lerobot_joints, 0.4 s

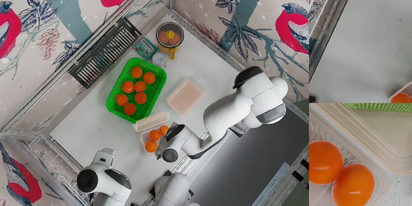R joints 38 4 30 -141 -28 132 123, 202 90 174, 23 -25 -94, 16 -94 29, 78. L joints 12 -46 4 -143 2 97 34, 299 396 452, 0 0 -100, 42 -91 1, 0. Camera 211 190 1523, 12 -14 -98, -74 -67 1
{"right_j1.pos": 37.8, "right_j2.pos": 4.4, "right_j3.pos": 30.2, "right_j4.pos": -140.9, "right_j5.pos": -28.1, "right_j6.pos": 132.3, "right_j7.pos": 123.0, "right_grip.pos": 99, "left_j1.pos": 11.8, "left_j2.pos": -45.8, "left_j3.pos": 3.7, "left_j4.pos": -142.7, "left_j5.pos": 2.4, "left_j6.pos": 97.3, "left_j7.pos": 34.3, "left_grip.pos": 0}

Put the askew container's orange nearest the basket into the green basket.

{"right_j1.pos": 37.9, "right_j2.pos": 14.0, "right_j3.pos": 27.2, "right_j4.pos": -140.3, "right_j5.pos": -37.9, "right_j6.pos": 137.0, "right_j7.pos": 131.3, "right_grip.pos": 100, "left_j1.pos": 11.8, "left_j2.pos": -45.8, "left_j3.pos": 3.7, "left_j4.pos": -142.7, "left_j5.pos": 2.4, "left_j6.pos": 97.3, "left_j7.pos": 34.3, "left_grip.pos": 0}
